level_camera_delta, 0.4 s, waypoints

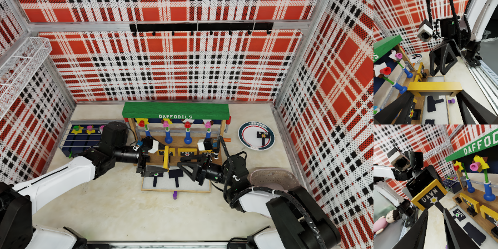R -21 662 379, -95 -2 32, 27 47 84, 30. L -81 648 386, 95 30 3, -2 16 -99, 77. Camera 877, -1 77 64, 100 1 0

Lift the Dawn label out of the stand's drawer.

R508512504536464462501 L502503502480496505459
